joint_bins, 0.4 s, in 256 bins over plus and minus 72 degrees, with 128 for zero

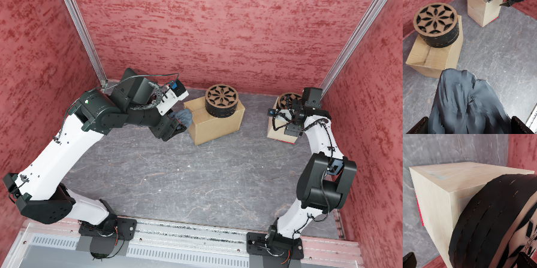R joints -8 100 83 -35 0 -90, 463 -370 169, 61 -9 -79, 78 -11 62, 95. L joints -40 79 107 -71 8 6, 244 70 371, 46 -55 -69, -76 -65 1, 74. Camera -159 -31 904, 56 3 -83, 10 -99 3

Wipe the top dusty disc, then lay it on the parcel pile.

128 114 115 130 128 128 254 128 128 128 128 128 128 86
